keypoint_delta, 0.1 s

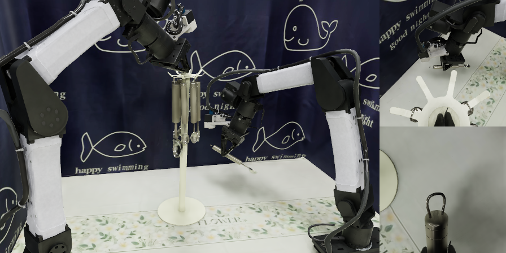R 119 415 921, -39 92 3, 45 16 88, 15. L -11 120 780, 54 60 60, 74 0 -67, 0. Camera 550, 0 33 94, 100 -1 0

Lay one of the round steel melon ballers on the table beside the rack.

R479525507538515514527508487 L502501502498504498498504498
